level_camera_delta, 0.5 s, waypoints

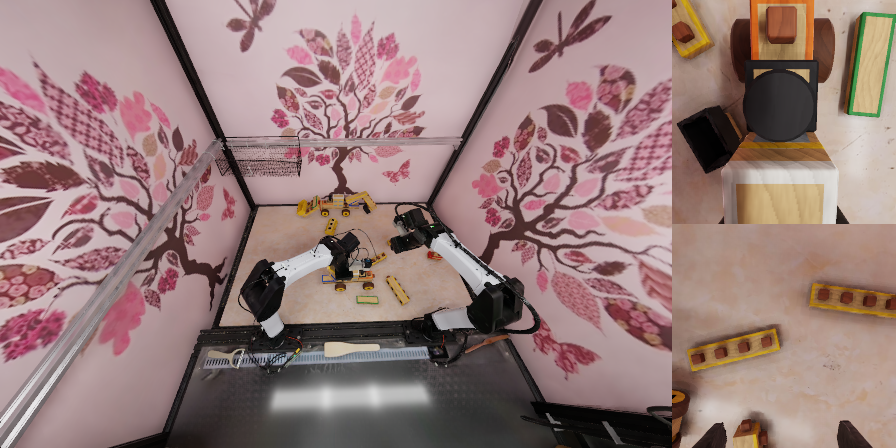R 283 700 464, -12 91 40, 96 0 29, 62. L 56 764 356, 31 95 4, 4 3 -100, 31. Camera 871, 0 77 64, 100 0 0

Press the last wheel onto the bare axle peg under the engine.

R500500500500500500501 L494503495497500503469
